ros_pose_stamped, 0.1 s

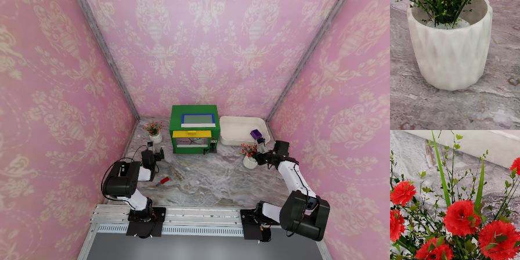R 317 -329 132, 59 25 -77, 34 -94 -4, 19. L 378 336 66, 91 14 -40, 15 -99 -1, 92. Camera -100 40 889, 63 2 -78, 2 -100 0
right_pose: {position: {x: 0.3166, y: -0.3286, z: 0.1320}, orientation: {x: -0.927, y: -0.158, z: -0.332, w: 0.079}}
right_gripper: {position: 0.0189}
left_pose: {position: {x: 0.3781, y: 0.3360, z: 0.0662}, orientation: {x: -0.833, y: -0.057, z: -0.548, w: 0.045}}
left_gripper: {position: 0.0924}

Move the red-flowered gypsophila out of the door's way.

right_pose: {position: {x: 0.3300, y: -0.3276, z: 0.1375}, orientation: {x: -0.909, y: -0.175, z: -0.371, w: 0.076}}
right_gripper: {position: 0.0039}
left_pose: {position: {x: 0.3782, y: 0.3360, z: 0.0662}, orientation: {x: -0.833, y: -0.057, z: -0.548, w: 0.045}}
